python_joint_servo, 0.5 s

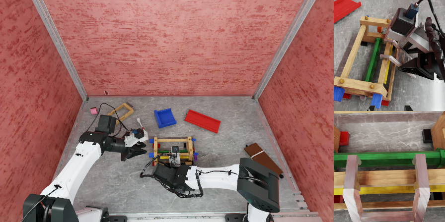R joints 69 105 61 -26 41 61, 238 3 65, 70 0 -72, 0 -100 0, 47. L joints -8 74 57 -49 52 59, 252 137 204, 14 -81 -57, -98 -18 1, 25. Camera -101 51 885, 63 -2 -77, -1 -100 1
right.servo_j([1.196, 1.832, 1.069, -0.461, 0.710, 1.072])
right.gripper.move(0.047)
left.servo_j([-0.137, 1.288, 0.994, -0.847, 0.903, 1.037])
left.gripper.move(0.025)

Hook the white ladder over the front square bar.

right.servo_j([1.194, 1.839, 1.060, -0.433, 0.696, 1.053])
right.gripper.move(0.004)
left.servo_j([-0.141, 1.289, 1.003, -0.846, 0.901, 1.034])
left.gripper.move(0.024)
